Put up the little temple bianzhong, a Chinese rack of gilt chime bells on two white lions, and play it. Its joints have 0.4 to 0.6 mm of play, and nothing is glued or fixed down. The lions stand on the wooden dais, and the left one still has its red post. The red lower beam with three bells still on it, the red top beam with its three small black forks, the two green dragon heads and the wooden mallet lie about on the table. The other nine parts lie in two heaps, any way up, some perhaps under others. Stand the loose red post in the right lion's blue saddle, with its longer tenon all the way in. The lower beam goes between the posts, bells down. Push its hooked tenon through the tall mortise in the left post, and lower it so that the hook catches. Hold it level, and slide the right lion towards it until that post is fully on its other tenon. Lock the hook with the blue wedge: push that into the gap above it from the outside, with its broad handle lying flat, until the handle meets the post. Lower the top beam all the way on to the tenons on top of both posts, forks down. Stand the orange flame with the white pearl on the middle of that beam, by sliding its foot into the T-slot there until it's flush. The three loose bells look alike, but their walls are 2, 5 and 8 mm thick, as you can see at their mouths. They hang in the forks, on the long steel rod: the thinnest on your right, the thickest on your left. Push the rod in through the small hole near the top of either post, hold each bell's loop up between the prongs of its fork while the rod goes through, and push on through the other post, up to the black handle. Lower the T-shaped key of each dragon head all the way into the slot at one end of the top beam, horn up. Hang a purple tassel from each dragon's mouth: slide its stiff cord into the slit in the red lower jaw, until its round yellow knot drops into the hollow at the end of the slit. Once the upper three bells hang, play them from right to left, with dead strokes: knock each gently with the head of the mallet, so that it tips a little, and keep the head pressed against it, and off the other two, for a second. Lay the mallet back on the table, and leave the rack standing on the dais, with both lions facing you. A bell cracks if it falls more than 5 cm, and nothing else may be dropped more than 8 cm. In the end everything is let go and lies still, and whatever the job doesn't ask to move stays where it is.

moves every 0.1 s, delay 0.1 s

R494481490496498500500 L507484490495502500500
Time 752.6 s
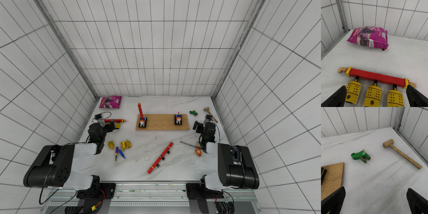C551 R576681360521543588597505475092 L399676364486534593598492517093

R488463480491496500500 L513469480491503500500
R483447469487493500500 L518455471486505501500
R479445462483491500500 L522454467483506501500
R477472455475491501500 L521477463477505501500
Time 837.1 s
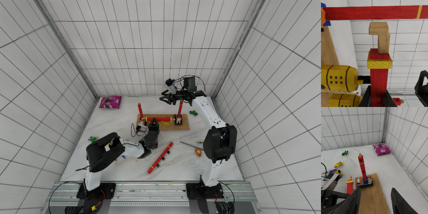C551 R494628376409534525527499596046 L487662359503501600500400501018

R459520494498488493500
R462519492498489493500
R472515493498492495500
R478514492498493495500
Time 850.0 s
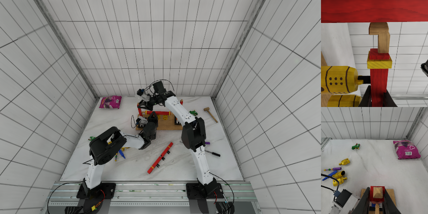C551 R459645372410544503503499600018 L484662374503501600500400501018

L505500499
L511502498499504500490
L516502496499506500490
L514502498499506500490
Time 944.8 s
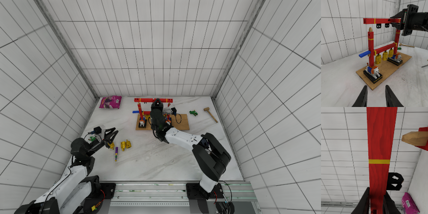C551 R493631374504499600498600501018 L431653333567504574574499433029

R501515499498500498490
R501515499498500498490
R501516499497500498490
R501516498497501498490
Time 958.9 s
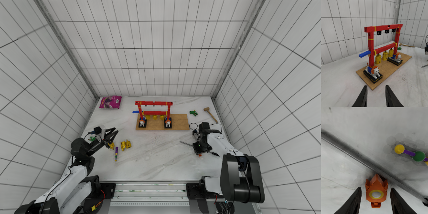C551 R561697313501600502597499524044 L431653333567504574574499433029

R499507498
R499507497
R499507496
R499506497
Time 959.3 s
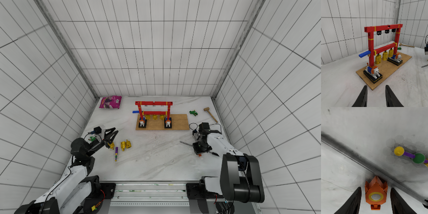C551 R561698313501600502597499524044 L431653333567504574574499433029

R499503498
hold
hold
hold
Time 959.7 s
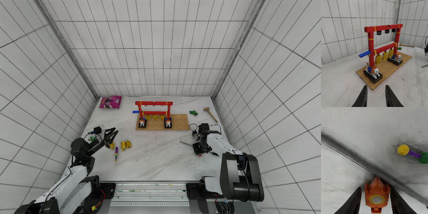C551 R561699313501600502597499524044 L431653333567504574574499433029

R500500500500500500473
R500500500500500500473
R500500500500500500485
R500500500500500500488
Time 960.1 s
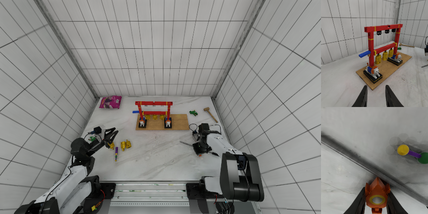C551 R561699313501600502597499524029 L431653333567504574574499433029

R500500500500500500488
R500500500500500500488
R500491500
R499482500
R499469500
R499457502
R499464502
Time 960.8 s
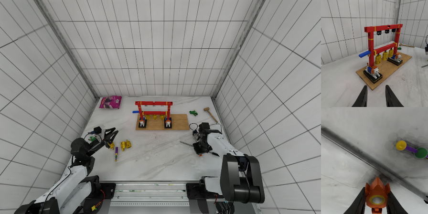C551 R561692314501600503597499523029 L431653333567504574574499433029

R499478497
R499491493
R499494495
R499494498
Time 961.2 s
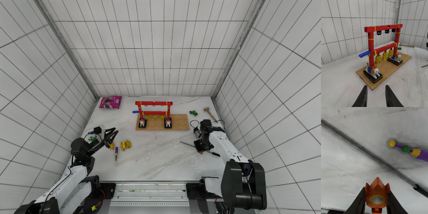C551 R561689312501600501597499523029 L431653333567504574574499433029

R500494500
R500494501
R500495503
R500496503
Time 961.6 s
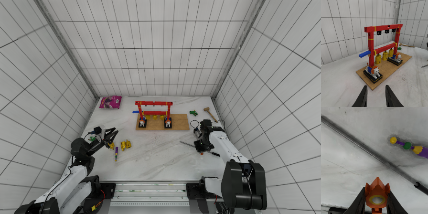C551 R561688312501600501597499523029 L431653333567504574574499433029

R500498502
hold
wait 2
R498500513507496496490
R497499527513494492490
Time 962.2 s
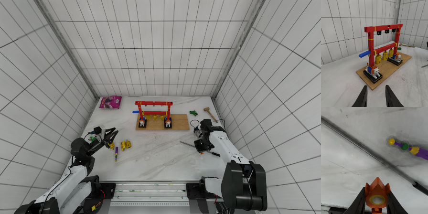C551 R560688313501600502597499524029 L431653333567504574574499433029

R494497539520493489490
R495496545523494487490
R494493548525496488490
R493491548526497488490
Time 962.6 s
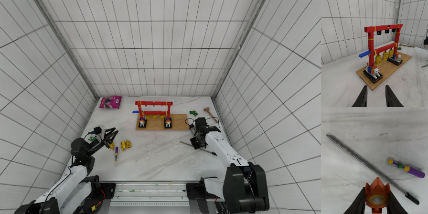C551 R556686323508598520593485533029 L431653333567504574574499433029

R490487547528498490490
R487483546529499491490
R493486535523501494490
R491483535523502495490
